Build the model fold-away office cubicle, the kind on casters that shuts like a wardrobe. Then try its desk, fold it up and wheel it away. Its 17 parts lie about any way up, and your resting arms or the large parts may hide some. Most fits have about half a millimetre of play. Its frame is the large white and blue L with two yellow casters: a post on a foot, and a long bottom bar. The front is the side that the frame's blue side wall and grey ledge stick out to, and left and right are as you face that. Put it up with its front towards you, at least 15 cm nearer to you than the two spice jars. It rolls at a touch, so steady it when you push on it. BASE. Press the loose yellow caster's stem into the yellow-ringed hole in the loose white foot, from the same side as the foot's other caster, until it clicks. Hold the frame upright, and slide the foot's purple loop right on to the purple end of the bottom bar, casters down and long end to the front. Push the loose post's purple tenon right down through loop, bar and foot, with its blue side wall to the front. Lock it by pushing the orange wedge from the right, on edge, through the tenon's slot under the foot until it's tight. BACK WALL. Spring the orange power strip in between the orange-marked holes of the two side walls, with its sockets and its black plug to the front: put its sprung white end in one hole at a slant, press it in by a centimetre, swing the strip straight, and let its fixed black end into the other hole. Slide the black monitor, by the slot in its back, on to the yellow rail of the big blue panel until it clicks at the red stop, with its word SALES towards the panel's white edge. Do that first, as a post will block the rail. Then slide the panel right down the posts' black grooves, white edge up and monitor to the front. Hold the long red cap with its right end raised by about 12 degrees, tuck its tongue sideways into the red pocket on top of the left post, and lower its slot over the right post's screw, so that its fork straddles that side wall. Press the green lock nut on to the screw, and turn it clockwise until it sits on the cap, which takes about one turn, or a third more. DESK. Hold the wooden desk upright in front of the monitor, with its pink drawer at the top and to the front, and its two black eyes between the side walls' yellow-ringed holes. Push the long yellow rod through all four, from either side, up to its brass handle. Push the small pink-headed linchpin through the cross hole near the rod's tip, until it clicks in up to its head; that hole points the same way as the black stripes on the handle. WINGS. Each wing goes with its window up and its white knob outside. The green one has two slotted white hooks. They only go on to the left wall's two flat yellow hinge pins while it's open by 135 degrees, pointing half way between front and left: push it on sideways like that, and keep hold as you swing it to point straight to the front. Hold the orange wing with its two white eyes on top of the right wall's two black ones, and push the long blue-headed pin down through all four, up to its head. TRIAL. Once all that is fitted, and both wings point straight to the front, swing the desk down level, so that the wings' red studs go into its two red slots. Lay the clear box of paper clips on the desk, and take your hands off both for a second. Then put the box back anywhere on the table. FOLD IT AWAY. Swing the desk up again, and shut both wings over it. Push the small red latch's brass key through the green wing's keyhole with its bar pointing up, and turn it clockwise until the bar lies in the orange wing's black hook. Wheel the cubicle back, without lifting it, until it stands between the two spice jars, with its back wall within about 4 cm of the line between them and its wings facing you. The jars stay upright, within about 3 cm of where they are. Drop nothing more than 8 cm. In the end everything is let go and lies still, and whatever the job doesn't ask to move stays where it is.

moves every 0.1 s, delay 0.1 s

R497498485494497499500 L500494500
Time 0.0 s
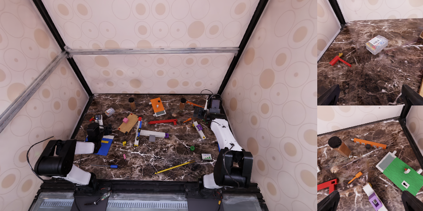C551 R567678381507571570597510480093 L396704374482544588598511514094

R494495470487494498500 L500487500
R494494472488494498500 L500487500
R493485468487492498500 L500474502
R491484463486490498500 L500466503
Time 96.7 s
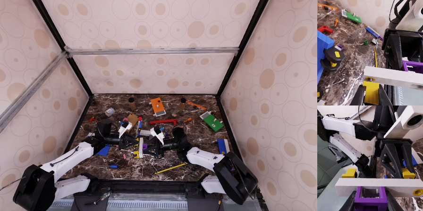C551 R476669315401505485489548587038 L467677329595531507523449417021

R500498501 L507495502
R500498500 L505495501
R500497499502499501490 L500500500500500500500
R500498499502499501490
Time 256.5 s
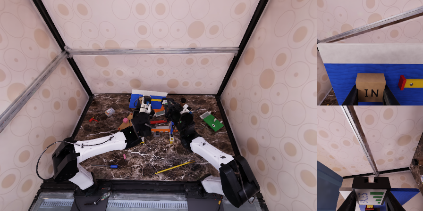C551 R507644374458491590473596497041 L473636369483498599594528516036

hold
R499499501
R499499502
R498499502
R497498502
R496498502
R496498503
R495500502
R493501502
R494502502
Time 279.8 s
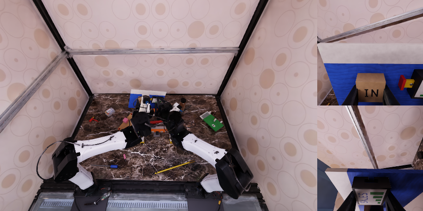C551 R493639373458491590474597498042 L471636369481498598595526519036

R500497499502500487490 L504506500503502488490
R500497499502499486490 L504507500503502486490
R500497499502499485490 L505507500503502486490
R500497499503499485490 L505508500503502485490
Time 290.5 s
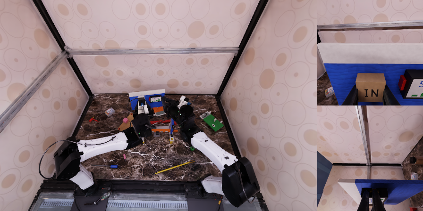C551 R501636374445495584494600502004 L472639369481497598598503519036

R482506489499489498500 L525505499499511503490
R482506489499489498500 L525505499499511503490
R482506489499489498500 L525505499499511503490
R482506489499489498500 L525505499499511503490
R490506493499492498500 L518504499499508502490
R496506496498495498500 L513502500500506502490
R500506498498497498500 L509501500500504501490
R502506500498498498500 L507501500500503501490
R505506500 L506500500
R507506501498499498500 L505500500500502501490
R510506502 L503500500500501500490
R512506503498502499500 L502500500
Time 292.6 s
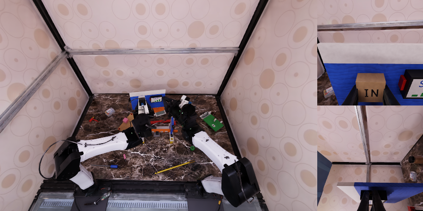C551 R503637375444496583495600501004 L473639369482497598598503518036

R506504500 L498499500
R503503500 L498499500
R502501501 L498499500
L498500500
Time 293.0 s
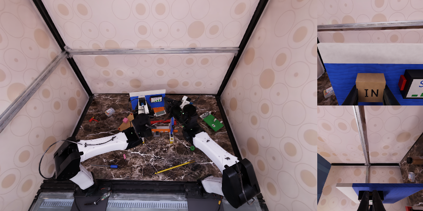C551 R504638375444497583495600501004 L473639369482497598598503518036

hold
hold
R504501495
R508501490
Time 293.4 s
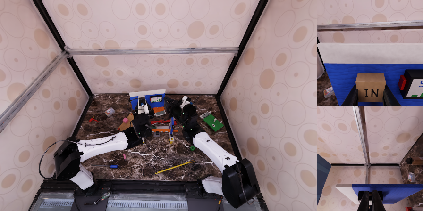C551 R504638375445497583496600501004 L473639369482497598598503518036

R514501481500499497500
R517500475500498495500
R512502474499494488500
R505508475498491482500
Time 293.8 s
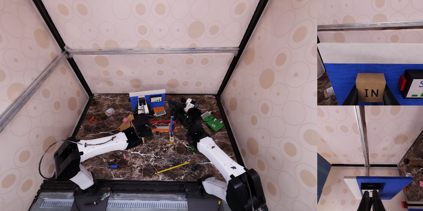C551 R511636368446497584499600502004 L472639369482497598598503518036

R500514478496488477500
R498516478495487475500
R498510476496486474500 L509503493500505499490
R499506474497485474500 L518505485499511498490
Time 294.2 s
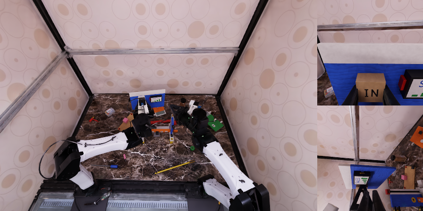C551 R513641362441514579521598499004 L473639369482497598598503518036

R500506472497485474500 L522507481499513497490
R501509472497485475500 L522510481498514498490
R501511471496485475500 L516513488498510499490
R502511470496485475500 L511515494499506500490
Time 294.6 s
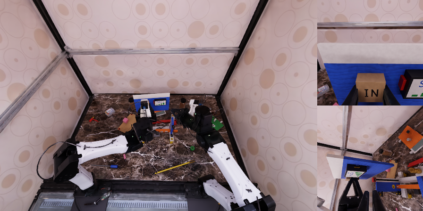C551 R514642355437531572545590500004 L479640364492498600600500508036

R500507478497488482500 L507513497499504500490
R501506479498489483500 L505512498499503501490
R501505480498490485500 L504510499499503501490
R501502481498490486500 L504510499499503501490
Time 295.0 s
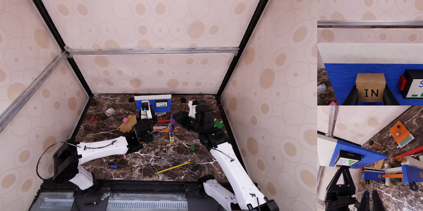C551 R515645349438545565561580503004 L480640364494499600600499506036

R500499486499492490500 L504510499499503501490
R500500488499493491500 L504510499
R499500489499494491500 L503508499
R499499489499494491500 L503505499
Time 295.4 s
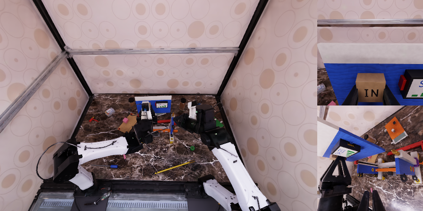C551 R517646345439552560568573506004 L480642363495499600600500505036

R499498490499494491500 L502502499
R499499490499494491500
R498499492499495493500
R497499495499496495500
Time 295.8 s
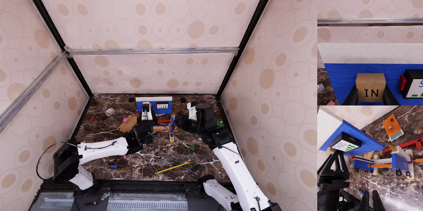C551 R517646342442557558574567508004 L481643363496499600600500504036

R497497497500497497500
R497496499
R496494500
R495494500
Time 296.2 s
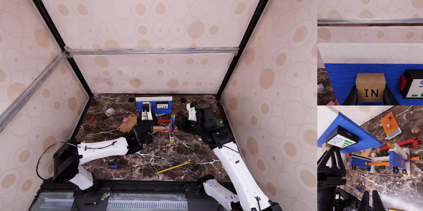C551 R518647341443559556576565509004 L481643363496499600600500504036

R496494500
R498497500
hold
hold
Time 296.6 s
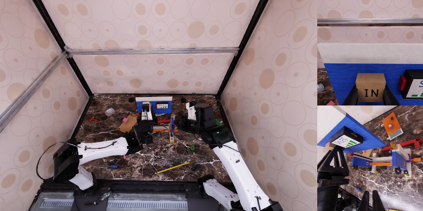C551 R517646341442559556575565510004 L481643363496499600600500504036

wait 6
L502501500
L505502500
L507503500500501501490
L508502499
L506500499
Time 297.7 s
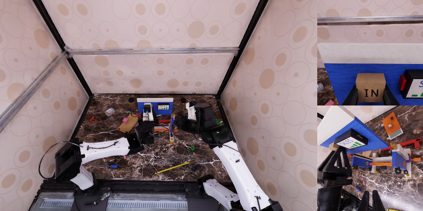C551 R517646341442559556575565510004 L483645363497500600600502503036

L505499500
L503500500
L501502501
L500503500
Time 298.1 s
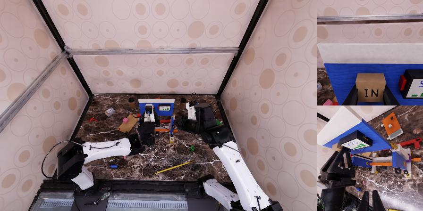C551 R517646341442559556575565510004 L484647363498500600600501502036

L500505500
L500507500
L500507500
L500507500
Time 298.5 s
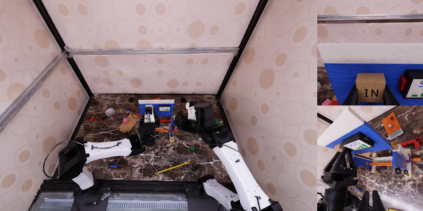C551 R517646341442559556575565510004 L484649363498500600600500502036

L500507500
L500507500
L501507500
L501508500
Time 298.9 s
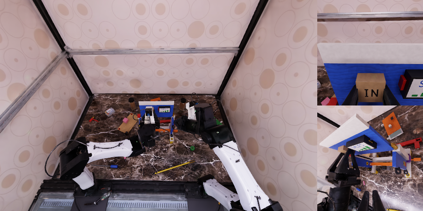C551 R517646341442559556575565510004 L484651363498500600600500502036

L500508500
L500508500
L500508500
L500508501
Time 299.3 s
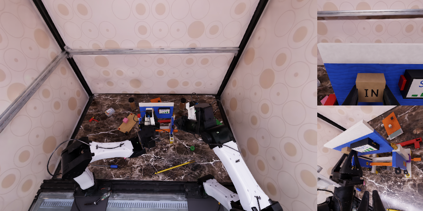C551 R517646341442559556575565510004 L484654363497500600600501503036

L500508501
L500507501
L500507501
L500507501
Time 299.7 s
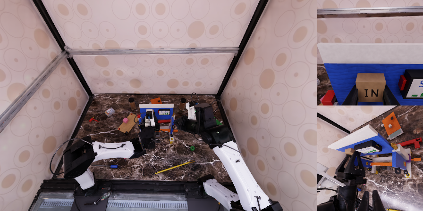C551 R517646341442559556575565510004 L484657363497500600600501503036

L500508501
L500509501
L500510501
L500510501
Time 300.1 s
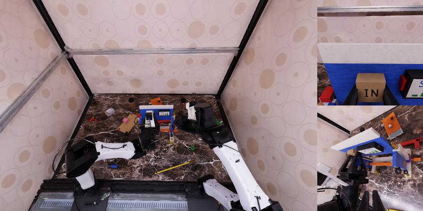C551 R517646341442559556575565510004 L484660363497499600600500503036

L500509500
L500508500
L500508501
L500509501
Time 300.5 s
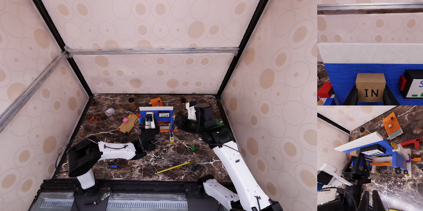C551 R517646341442559556575565510004 L484663363497499600600500503036

L500509501
L500509501
L500508501
L500509501
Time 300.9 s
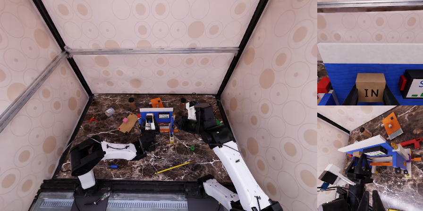C551 R517646341442559556575565510004 L484666363497500600600500503036

L500509501
L500509501
L501509501
L501508501
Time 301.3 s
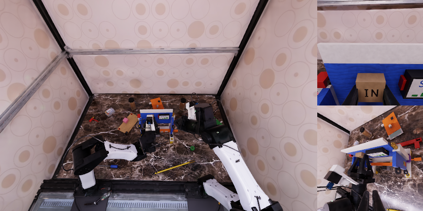C551 R517646341442559556575565510004 L484669363497500600600500503036

L500508501
L500509501
L501511501
L501511501
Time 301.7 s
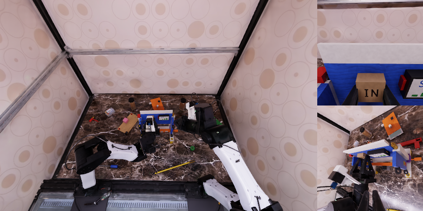C551 R517646341442559556575565510004 L483671363496499600600500504036

L501510501
L500509501
L501509501
L501509501
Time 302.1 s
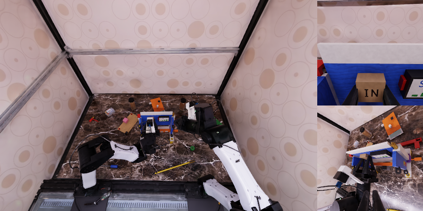C551 R517646341442559556575565510004 L483674363496499600600500504036

L501509501
L501510501
L501511501
L501511501
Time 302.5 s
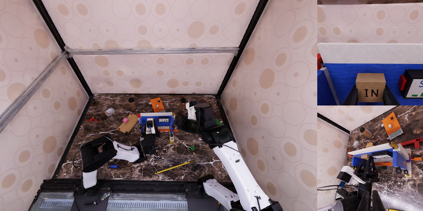C551 R517646341442559556575565510004 L483677363496499600600500504036

L501511501
L501510501
L501509501
L501509501
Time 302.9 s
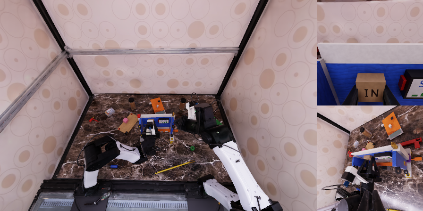C551 R517646341442559556575565510004 L483680363496499600600500504036

L501509501
L501510501
L501510502
L501510502
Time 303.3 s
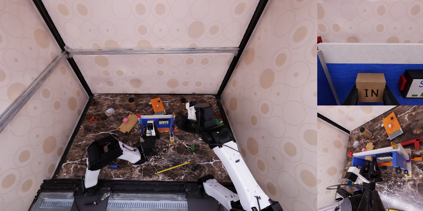C551 R517646341442559556575565510004 L483683363496499600600500504036

L501510501
L501507502
L501506501
L501506501
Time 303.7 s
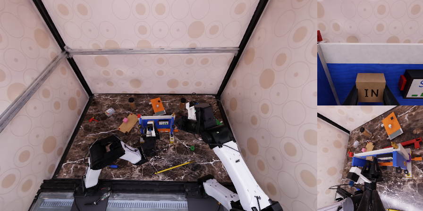C551 R517646341442559556575565510004 L483684363496499600600500504036

L501506501
L501506501
L501506502
L501506501
L500500500500500500490
hold
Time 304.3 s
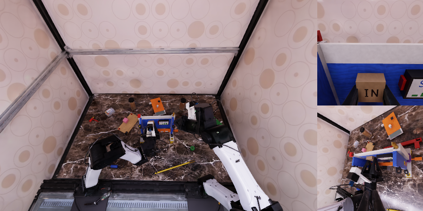C551 R517646341442559556575565510004 L483684363496498600600500504036

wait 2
L499500501500500500514
L499500501500500500512
L500500501500500500511
hold
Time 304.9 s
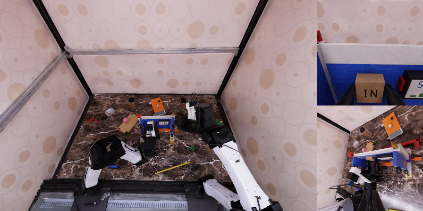C551 R517646341442559556575565510004 L484684363497498600600497503047

hold
L499501500
L499502500
L499502500
L499501500
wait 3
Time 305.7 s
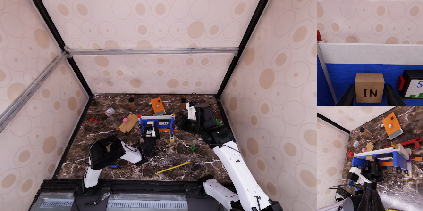C551 R517646341442559556575565510004 L484684363497498600600499503047

hold
hold
hold
hold
R509491492499500500535 L500499496
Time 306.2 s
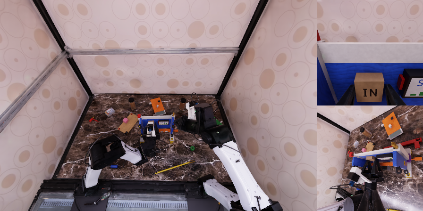C551 R517646341442559556575565510004 L484684363497498600600500503047

R518482484499500500535 L500500492
R525475476499499500519 L499500488
R518484477 L500499489
R514490484491499501500 L501497483
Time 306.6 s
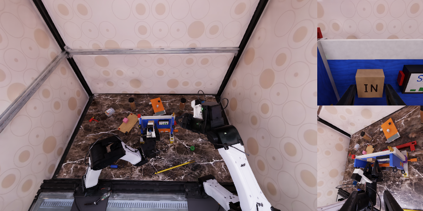C551 R524637339444556561575565509038 L484686361497499600600502503047

R513494493483502502500 L500495479
R511497506479506504500 L497494467501500497500
R505507516476507505500 L494490459500501497500
R499515508478505505500 L493486468501500495500
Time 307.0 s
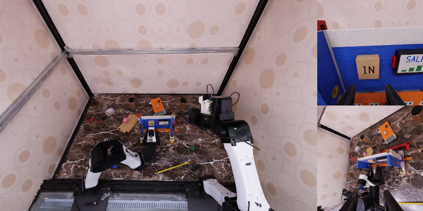C551 R527632342445562557574567497038 L484688352499501600600506501047

R498517512478507505500 L481479477499503494500
R498513515480509505500 L469480483497505496500
R498509514484508505500 L471484487496505497500
R497517520481510504500 L473486492495508497500
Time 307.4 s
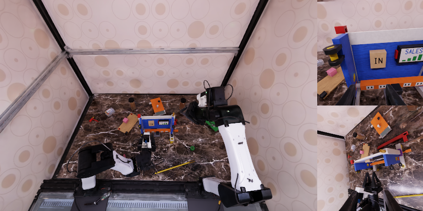C551 R527636349447569549570568480038 L476683344501502600600504499047

R497520522479512504500 L472493495493511499500
R498515518483510503500 L475499497493510501500
R498521520482511502500 L474496498493511500500
R498524520480512502500 L474498497491513501500
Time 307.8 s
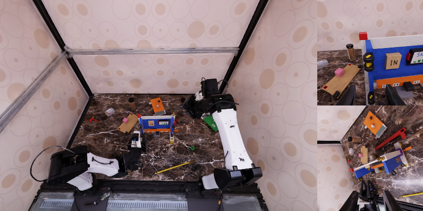C551 R526640358449575543565566463038 L467679343509508599599504490047

R497519516483510501500 L476502497492511502500
R496524518482510501500 L474499496492512501500
R496527517481511500500 L473504496490514503500
R496524515483510500500 L473506496490513504500
